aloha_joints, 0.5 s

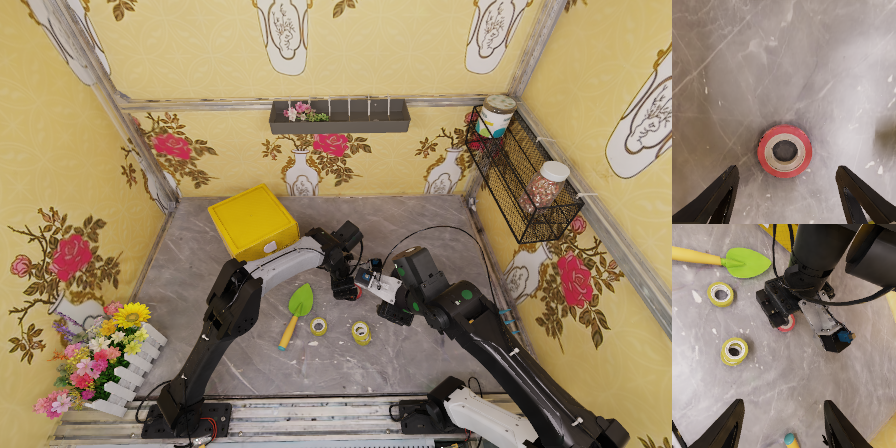R joints 32 55 60 -59 0 -37, 214 -173 221, 50 32 -80, 84 -42 36, 59. L joints -46 137 118 -56 14 39, 336 -100 45, 1 -34 -94, -100 -5 1, 77. Camera -131 -62 885, 65 0 -76, -1 -100 -2
[-0.811, 2.391, 2.056, -0.974, 0.238, 0.686, 0.86, 0.555, 0.959, 1.051, -1.023, -0.007, -0.647, 0.65]

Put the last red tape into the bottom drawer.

[-0.817, 2.432, 2.000, -0.863, 0.231, 0.676, 0.86, 0.555, 0.959, 1.051, -1.023, -0.007, -0.647, 0.65]
